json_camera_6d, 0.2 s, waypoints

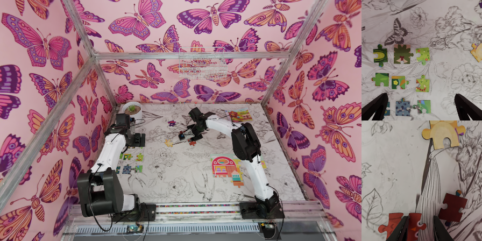R 53 115 1009, -40 54 75, -46 -82 34, 35. L -252 117 857, -1 25 97, 100 -1 1, 92. Camera 879, 0 -63 -77
{"right": {"position": [0.053, 0.115, 1.009], "rotation": [-0.794, 0.208, -0.571, -0.462, -0.817, 0.344], "gripper": 0.035}, "left": {"position": [-0.252, 0.117, 0.857], "rotation": [-0.015, -0.968, 0.252, 1.000, -0.012, 0.012], "gripper": 0.092}}

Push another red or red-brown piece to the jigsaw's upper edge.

{"right": {"position": [0.052, 0.119, 1.011], "rotation": [-0.791, 0.212, -0.574, -0.469, -0.812, 0.347], "gripper": 0.036}, "left": {"position": [-0.252, 0.117, 0.857], "rotation": [-0.016, -0.967, 0.253, 1.000, -0.013, 0.012], "gripper": 0.092}}
